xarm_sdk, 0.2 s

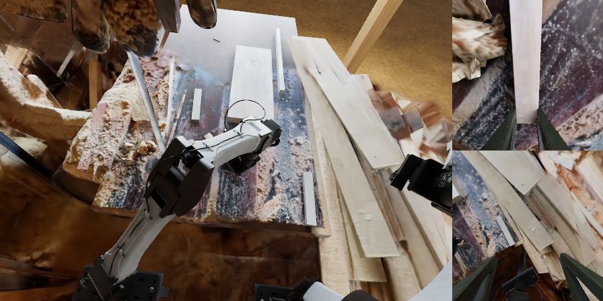R 219 -405 308, 41 -22 -88, -48 -87 -1, 92. L 383 -52 24, 14 15 -98, 69 -72 -1, 29. Camera -2 -1 700, 56 -1 -83, 9 -99 7
right.set_servo_cartesian([219.2, -404.6, 308.1, -179.5, -27.8, -29.2])
right.set_gripper_position(850)
left.set_servo_cartesian([383.2, -51.6, 24.0, -179.2, -12.2, 43.4])
left.set_gripper_position(264)

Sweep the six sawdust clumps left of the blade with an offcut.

right.set_servo_cartesian([219.2, -404.5, 308.1, -179.5, -27.8, -29.2])
left.set_servo_cartesian([374.8, -75.6, 42.6, -179.5, -11.0, 39.8])
left.set_gripper_position(0)
